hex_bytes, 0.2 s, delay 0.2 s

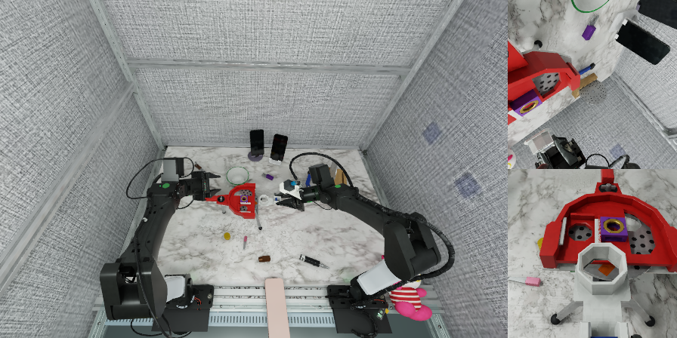R 115 715 407, -88 47 6, 2 -9 100, 25. L -121 652 438, 66 55 51, -7 -63 77, 43. Camera 882, 2 79 62, 100 -2 0

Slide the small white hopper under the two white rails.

7FA7EC8138077F97FBFFF85C7E87D98937FA77A937
